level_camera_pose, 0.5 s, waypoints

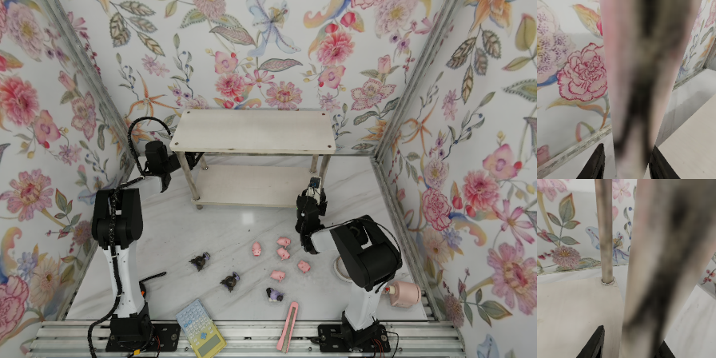R 177 747 572, 34 16 93, 94 -7 -33, 39. L -273 705 743, 62 16 77, 78 -2 -63, 40. Camera 876, 0 77 64, 100 0 0
R544687393534516593594493467039 L432676436562516577578498437040

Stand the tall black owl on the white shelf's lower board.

R545687393535515592594497465070 L432677435564516575576498435070
